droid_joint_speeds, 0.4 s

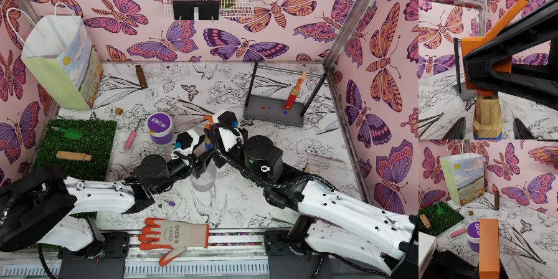R joints 54 58 36 11 12 3, 246 -36 272, 74 64 -19, 65 -76 -2, 10. L joints -58 87 26 61 -6 -3, 240 -37 208, 63 -77 0, -77 -63 7, 46. Camera -93 -21 849, 47 -2 -88, -2 -100 2

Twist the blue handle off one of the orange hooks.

[0.00, 0.00, 0.00, 0.00, 0.00, 0.00, 1.00, 0.00, 0.00, 0.00, 0.00, 0.00, 0.01, 0.98]
